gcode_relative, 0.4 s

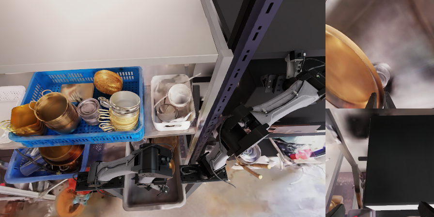R 270 -505 773, 84 -1 -54, -1 -100 1, 92. L 33 7 252, 21 -16 -97, -76 59 -26, 10. Camera -175 -36 1307, 53 -3 -85, -7 -100 0

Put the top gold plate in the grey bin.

T2 G91 G1 X5.5 Y3.2 Z-44.6 A-0.7 B4.8 C-15.7 S0.4
